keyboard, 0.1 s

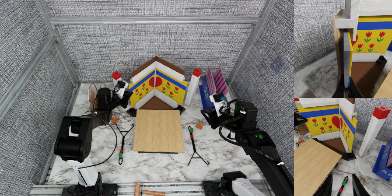R 272 608 441, -47 42 78, 86 1 51, 34. L -97 679 615, 65 20 73, 75 0 -66, 6. Camera 873, 0 76 65, 100 0 0

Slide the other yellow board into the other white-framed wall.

L> f1 x6
